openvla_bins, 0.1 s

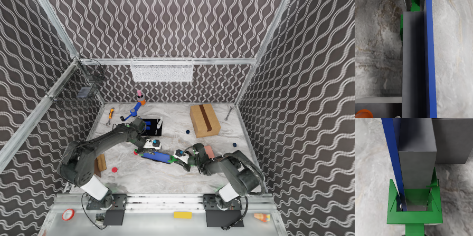R -7 263 857, -85 15 51, 24 -75 61, 12. L -138 200 828, 60 60 53, -24 77 -60, 22. Camera 883, 1 -62 -79

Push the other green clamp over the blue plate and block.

128 129 129 128 128 127 0 128 128 128 128 128 128 29
